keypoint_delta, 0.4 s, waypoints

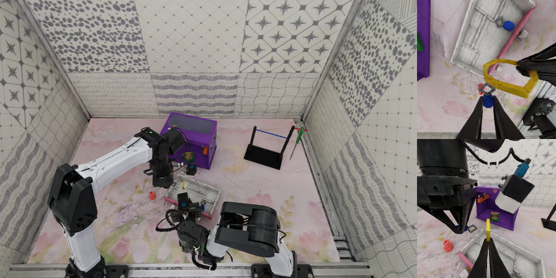R -83 750 358, -19 3 98, 98 -2 19, 4. L -150 751 396, 3 100 -3, 12 -3 -99, 18. Camera 884, 0 78 63, 100 -1 0

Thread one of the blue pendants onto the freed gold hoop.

R497502501503502500494502499 L499492498502500509503499500
